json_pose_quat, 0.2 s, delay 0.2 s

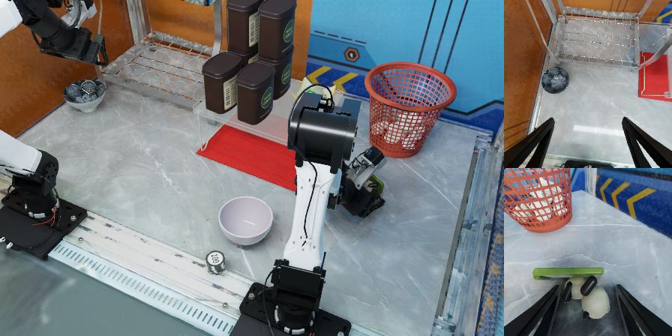R 375 -336 12, 72 -46 -52, -54 -84 0, 77. L 260 335 252, 58 6 -81, 10 -100 -1, 94. Camera -437 -434 807, 66 32 -68, 44 -90 0
{"right": {"position": [0.375, -0.336, 0.012], "rotation": [0.138, 0.837, -0.242, 0.471], "gripper": 0.077}, "left": {"position": [0.260, 0.335, 0.252], "rotation": [0.017, -0.951, -0.045, -0.304], "gripper": 0.094}}

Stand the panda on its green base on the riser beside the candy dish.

{"right": {"position": [0.377, -0.335, 0.014], "rotation": [0.135, 0.836, -0.241, 0.474], "gripper": 0.037}, "left": {"position": [0.259, 0.335, 0.252]}}
